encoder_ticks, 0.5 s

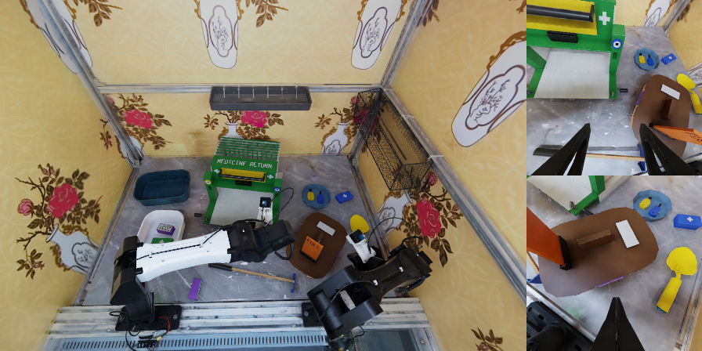R joints -67 62 41 -76 -41 -101, 149 -375 121, 57 34 -75, 52 -86 0, 0. L joints -74 105 95 -51 -37 -57, 218 -94 211, 68 -21 -70, -18 -98 11, 64. Camera -130 -64 895, 64 -2 -77, -2 -100 1
1281,2757,2514,1184,1582,895,0,1201,3244,3128,1472,1629,1403,64

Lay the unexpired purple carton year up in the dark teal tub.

1281,2757,2514,1184,1582,895,0,1350,3099,2930,1377,1666,1153,57
